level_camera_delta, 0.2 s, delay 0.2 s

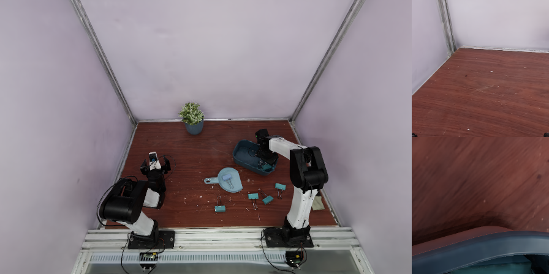R 351 849 527, 32 92 21, 69 -8 -72, 61. L -283 755 473, -33 12 94, 94 9 32, 87. Camera 874, -1 77 64, 100 1 0

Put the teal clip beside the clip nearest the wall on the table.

R500502499499499500495 L500500500
